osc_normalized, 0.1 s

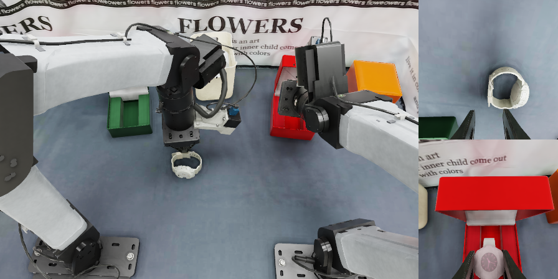R 325 -188 108, 72 -8 -69, -11 -99 0, 32. L 224 57 67, -1 0 -100, -99 -15 1, 33. Camera -84 -15 607, 50 3 -86, 4 -100 -1

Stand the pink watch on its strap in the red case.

[0.006, -0.009, -0.027, 0.004, 0.002, -0.013, 0.41, -0.001, 0.000, -0.030, 0.000, 0.001, -0.009, 0.29]
